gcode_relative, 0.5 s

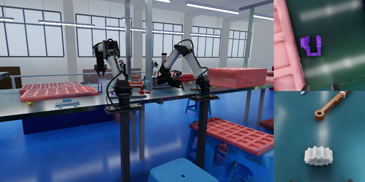R 323 -348 44, 5 -86 -50, -100 -6 1, 54. L 561 300 153, 46 -13 -88, -24 -97 2, 24. Camera -882 649 288, 89 -42 -18, -43 -90 0

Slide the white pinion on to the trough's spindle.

T1 G91 G1 X0.0 Y0.0 Z0.0 A0.0 B0.0 C0.0 S55.1
T2 G91 G1 X0.6 Y-0.3 Z-0.8 A0.0 B-0.2 C-0.2 S25.2
